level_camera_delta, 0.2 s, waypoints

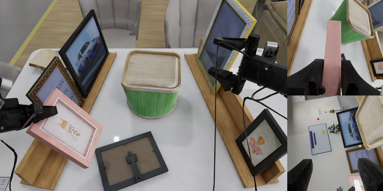R 185 350 444, -72 13 68, -2 98 -20, 67. L -253 441 334, 50 60 62, 82 -56 -12, 20. Camera 706, -1 75 67, 100 1 0

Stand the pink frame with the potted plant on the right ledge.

R501500500500500500501 L526474521500494482480
